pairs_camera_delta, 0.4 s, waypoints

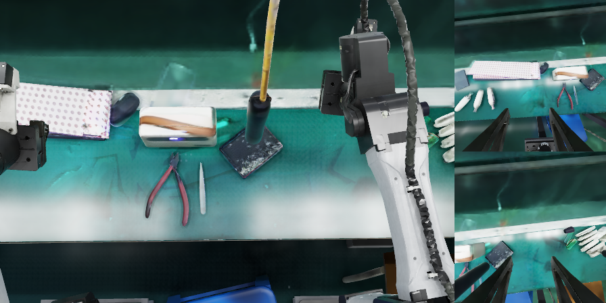R 204 -109 862, 8 -29 95, 99 10 -5, 59. L -309 -34 776, 0 -32 95, 100 6 2, 59. Camera 1054, 0 -26 -97

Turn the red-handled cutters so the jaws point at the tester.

R: position x=-6 y=+4 z=+1 rotation rx=-0.9 ry=-2.1 rz=-1.6 grip=+1 | L: position x=+0 y=+0 z=+0 rotation rx=+0.1 ry=+0.0 rz=+0.0 grip=+1
